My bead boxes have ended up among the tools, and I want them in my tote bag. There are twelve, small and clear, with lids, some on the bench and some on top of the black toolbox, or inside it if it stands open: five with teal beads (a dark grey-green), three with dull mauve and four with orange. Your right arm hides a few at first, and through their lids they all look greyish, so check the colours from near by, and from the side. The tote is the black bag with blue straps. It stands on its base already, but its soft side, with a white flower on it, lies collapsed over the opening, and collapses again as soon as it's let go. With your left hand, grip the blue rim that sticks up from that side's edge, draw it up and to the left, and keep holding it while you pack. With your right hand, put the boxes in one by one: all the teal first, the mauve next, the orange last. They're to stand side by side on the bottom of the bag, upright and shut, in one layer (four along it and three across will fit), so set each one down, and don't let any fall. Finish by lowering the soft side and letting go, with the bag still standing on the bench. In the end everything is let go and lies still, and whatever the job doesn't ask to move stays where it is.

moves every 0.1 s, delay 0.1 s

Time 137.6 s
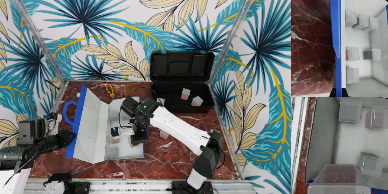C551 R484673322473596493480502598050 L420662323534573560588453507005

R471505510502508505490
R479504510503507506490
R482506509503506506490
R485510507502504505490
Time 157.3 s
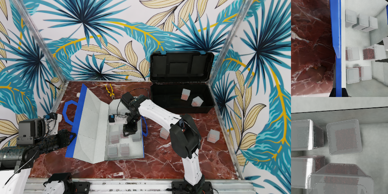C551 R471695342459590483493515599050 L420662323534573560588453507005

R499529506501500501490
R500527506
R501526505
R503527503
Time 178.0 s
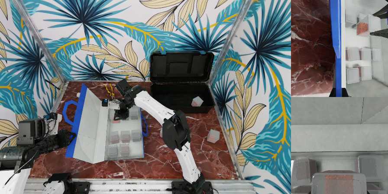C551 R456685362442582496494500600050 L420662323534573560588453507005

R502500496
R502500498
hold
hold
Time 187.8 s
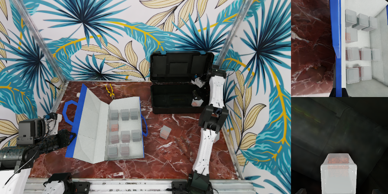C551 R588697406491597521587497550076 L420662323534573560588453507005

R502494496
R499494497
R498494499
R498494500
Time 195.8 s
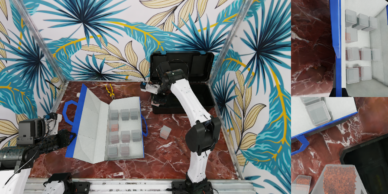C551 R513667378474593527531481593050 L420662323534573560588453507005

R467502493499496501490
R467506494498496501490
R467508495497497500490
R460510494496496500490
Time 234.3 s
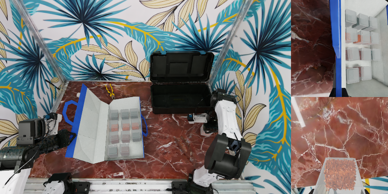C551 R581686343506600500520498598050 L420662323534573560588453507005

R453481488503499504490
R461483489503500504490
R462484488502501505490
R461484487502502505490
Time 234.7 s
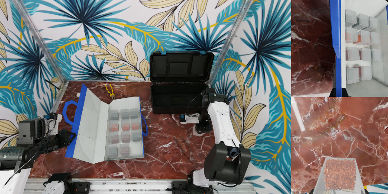C551 R569682341503600503516497599050 L420662323534573560588453507005

R454483486502500505490
R462484488503501504490
R464484487502502504490
R463483487502502504490
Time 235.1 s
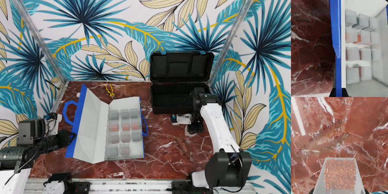C551 R557679339500600504513496599050 L420662323534573560588453507005

R456481487503500504490
R466481490504501504490
R467478492505503505490
R464477493506503505490
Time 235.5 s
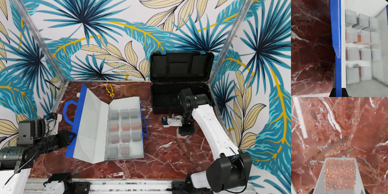C551 R546678336499600504509496599050 L420662323534573560588453507005

R456475492506501505490
R467478493505502505490
R469478493505503505490
R467479493504503505490
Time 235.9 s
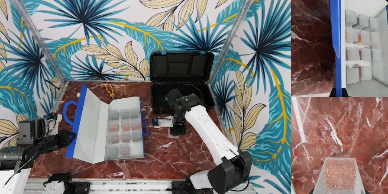C551 R534674334496600507507493600050 L420662323534573560588453507005

R457477491505500505490
R467481494504501504490
R468483495503503504490
R467483495503503503490
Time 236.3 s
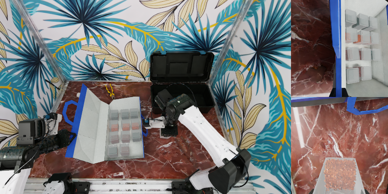C551 R523670332492599509504491600050 L420662323534573560588453507005

R458480494504501504490
R466482496505501504490
R468482496505502504490
R466481496505502504490
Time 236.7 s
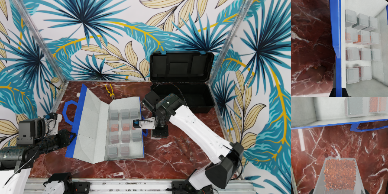C551 R512668329491599510502490600050 L420662323534573560588453507005

R457478495505501505490
R466482497504501504490
R468483497504502504490
R466483495504502504490
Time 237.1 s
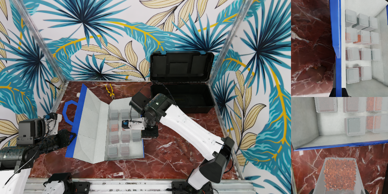C551 R500664328488599512499488599050 L420662323534573560588453507005

R458480493505500505490
R466483494504500504490
R477501497501501499490
R485517498498501493490
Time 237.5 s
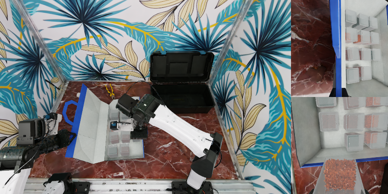C551 R490662326485598513496486599050 L420662323534573560588453507005

R486526498496500491490
R488518497498499494490
R493513498498499495490
R497509498499500496490
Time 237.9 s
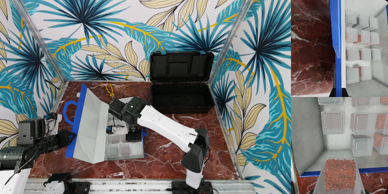C551 R486671325496600507494492600050 L420662323534573560588453507005

R498512498499500495490
R498514498498499495490
R499512498499499496490
R498509498499499497490
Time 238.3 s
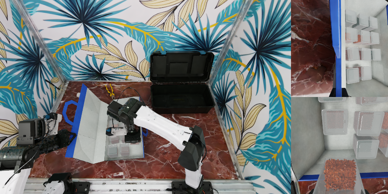C551 R485675325501600505494496600050 L420662323534573560588453507005

R498507499
R497507499500499498490
R498508499500499497490
R497507500500499497490
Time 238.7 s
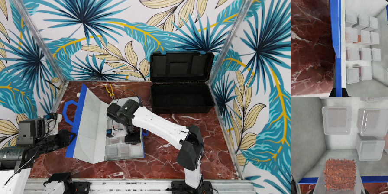C551 R486679325504600503494498600050 L420662323534573560588453507005

R497504500
R498501499
R498498499
R498497499
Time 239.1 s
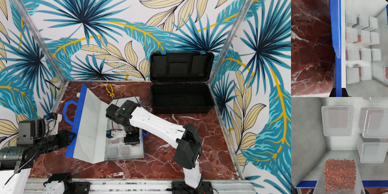C551 R485681325506600501494499600050 L420662323534573560588453507005

R498497499
R498497499
R498497499
R498498499
R498498500
R499498500
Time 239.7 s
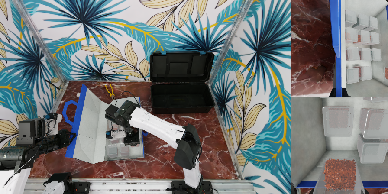C551 R485681325507600502493498600050 L420662323534573560588453507005

R499498501
R499498500
R499498500
R499498500
R499498500
R499498501
R499498501
R499498501
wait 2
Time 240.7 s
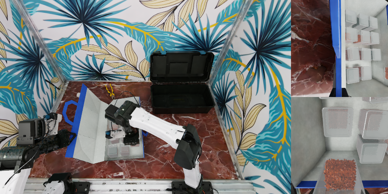C551 R485680325506600503492498600050 L420662323534573560588453507005

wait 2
R499505501
R497511503500500501490
R499522504
R502532503499500498490
R504539503498500497490
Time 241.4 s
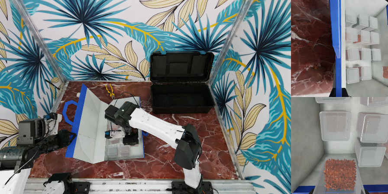C551 R484683325506600503492497600050 L420662323534573560588453507005

R503538505
R502541504
R503542503499500499490
R503538504
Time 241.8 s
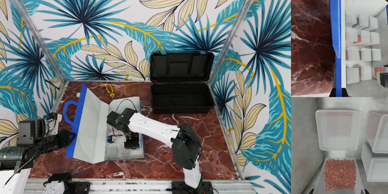C551 R485694325508600501492499600050 L420662323534573560588453507005

R502535504
R503531503499499499490
R504528502
R505523502498499497490
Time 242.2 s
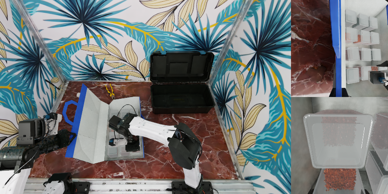C551 R485702325507600502492499600050 L420662323534573560588453507005

R507520501498500497490
R508516500498500497490
R509514499498500497490
R509512500498500496508
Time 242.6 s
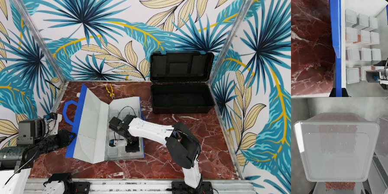C551 R485705325507600502492499600050 L420662323534573560588453507005

R508511500498500497500
R508510500498500497500
R508510500498500497500
R508509499498500497500
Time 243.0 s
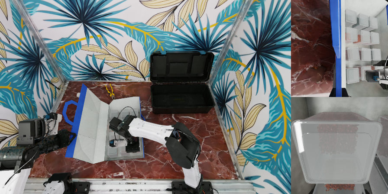C551 R485706325508600502492499600050 L420662323534573560588453507005

R505507499498500497514
R502503499499499499511
R501501500500499500506
hold
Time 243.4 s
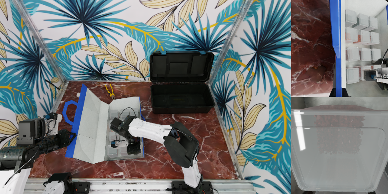C551 R487708325510599500492501600062 L420662323534573560588453507005

hold
hold
R499488500
R499479500
R498455500502501502500
